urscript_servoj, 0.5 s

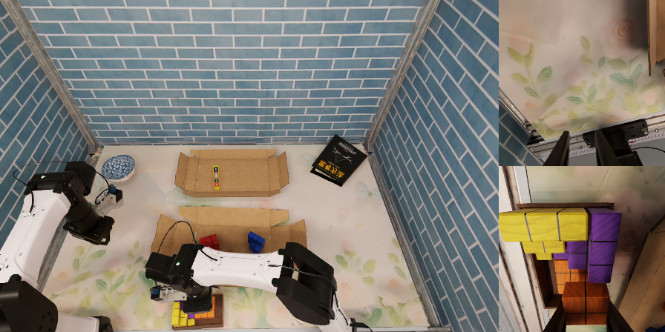R joints 74 115 90 -66 1 -19, 105 59 67, 0 0 -100, 100 6 0, 35. L joints 5 82 77 -85 0 25, 232 326 169, 0 1 -100, -34 -94 -1, 25. Camera -119 -62 895, 64 -1 -77, -1 -100 0
servoj([1.2949, 2.0019, 1.5777, -1.1498, 0.0165, -0.3401]) # right
rq_move(158) # right
servoj([0.0852, 1.4313, 1.3413, -1.4800, -0.0052, 0.4327]) # left
rq_move(184) # left

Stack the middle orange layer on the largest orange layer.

servoj([1.2934, 2.0139, 1.5738, -1.1442, 0.0105, -0.3357]) # right
rq_move(175) # right
rq_move(185) # left
